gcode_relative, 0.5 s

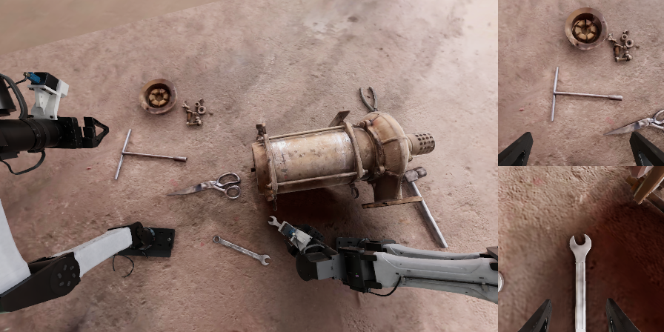R 38 -124 54, 32 48 -82, 84 -55 0, 54. L 277 427 313, 48 0 -88, 0 -100 0, 95. Camera 82 3 774, 25 3 -97, 5 -100 -2

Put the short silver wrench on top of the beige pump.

T1 G91 G1 X1.3 Y1.7 Z-8.9 A0.0 B0.0 C0.0 S53.9
